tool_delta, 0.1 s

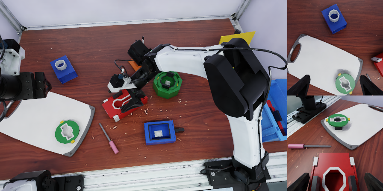R -92 552 254, -72 49 -48, -56 -1 83, 89. L -320 421 234, -4 88 47, 100 0 10, 85. Camera 617, 0 90 44, 100 0 0

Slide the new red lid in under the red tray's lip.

R515496531501499501501 L500500500500500500501
